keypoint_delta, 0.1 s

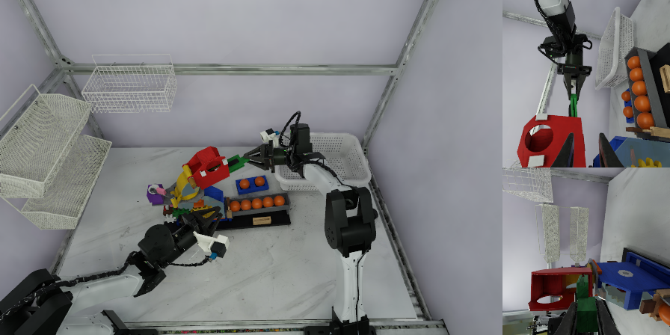R -3 663 607, -98 16 7, 17 98 9, 18. L -87 678 406, 71 2 70, 14 98 -17, 22. Camera 891, 1 76 65, 100 -1 0

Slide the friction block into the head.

R495504502503517498497482495 L500500500499496501501505499
